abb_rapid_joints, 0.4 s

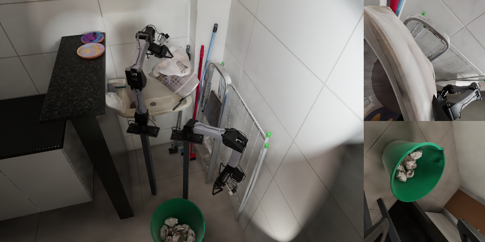R joints -110 169 77 -10 40 0, -193 -380 -279, -54 38 -75, -77 13 62, 92. L joints -1 92 122 -91 50 14, 303 19 390, 30 -76 -58, -57 -63 53, 19. Camera -987 -316 1199, 68 14 -72, 20 -98 0
T_ROB_R: MoveAbsJ [-109.6,168.5,77.0,-10.2,40.0,-0.3], vmax, fine, tool0;
T_ROB_R: g_MoveTo 92.0;
T_ROB_L: MoveAbsJ [-0.7,92.3,122.2,-91.0,49.9,14.0], vmax, fine, tool0;
T_ROB_L: g_MoveTo 18.5;

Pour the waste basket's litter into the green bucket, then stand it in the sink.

T_ROB_L: MoveAbsJ [-0.6,92.3,122.2,-92.6,50.1,14.3], vmax, fine, tool0;
T_ROB_L: g_MoveTo 0.0;
